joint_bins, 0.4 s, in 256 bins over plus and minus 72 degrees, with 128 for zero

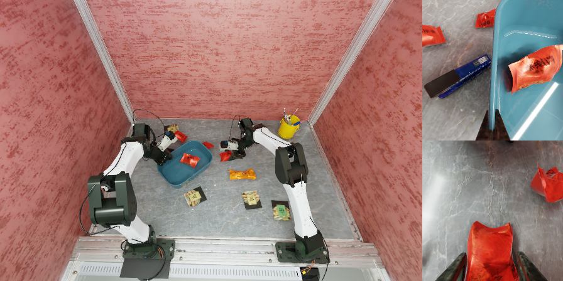R joints 21 140 116 -52 -35 -80, 454 -27 33, -3 61 -79, 97 22 13, 58. L joints 6 92 69 -46 31 42, 363 256 137, 35 -48 -80, -69 -71 12, 4. Camera -128 57 876, 63 1 -78, 2 -100 0

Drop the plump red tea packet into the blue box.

128 128 127 128 128 128 110 128 128 128 128 128 128 0
